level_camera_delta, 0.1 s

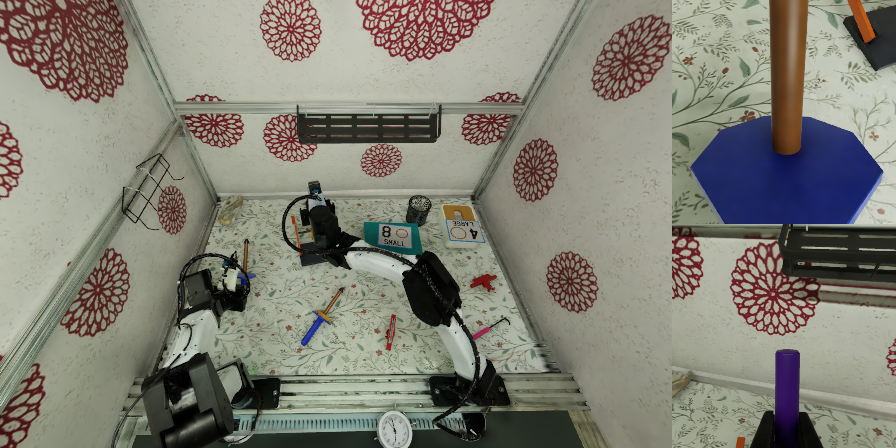R -71 614 622, -23 3 97, 97 -2 23, 12. L -289 798 396, 21 71 68, 98 -12 -18, 19. Camera 885, 0 77 64, 100 0 0

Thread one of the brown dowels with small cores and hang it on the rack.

R493491502510497506488 L525475541525506499481
